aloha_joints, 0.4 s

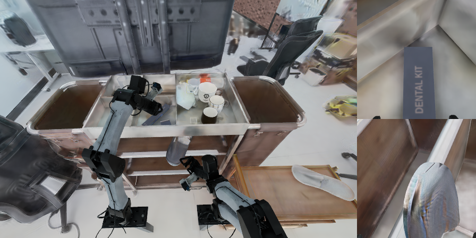R joints 17 58 7 17 -28 -114, 230 -76 181, 56 67 -50, 25 44 86, 93. L joints -14 109 126 -69 15 18, 445 70 428, 51 -40 -76, -61 -79 0, 57. Camera -107 -41 958, 66 0 -75, -2 -100 -2
[-0.251, 1.907, 2.207, -1.209, 0.261, 0.307, 0.60, 0.290, 1.018, 0.119, 0.294, -0.497, -1.986, 0.98]

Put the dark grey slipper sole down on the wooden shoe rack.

[-0.269, 1.910, 2.114, -1.163, 0.226, 0.297, 0.60, 0.319, 1.831, 0.199, 1.190, -0.688, -1.879, 1.00]
